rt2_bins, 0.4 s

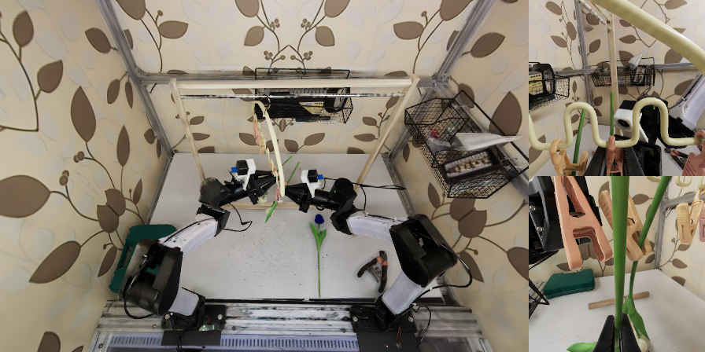R 341 12 247, 23 97 6, 97 -23 -5, 4. L 317 50 348, 27 -94 23, -95 -29 -7, 15. Camera -131 76 900, 63 1 -77, 1 -100 0

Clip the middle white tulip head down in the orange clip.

0 128 128 128 128 128 128 255 128 128 128 128 128 128 229
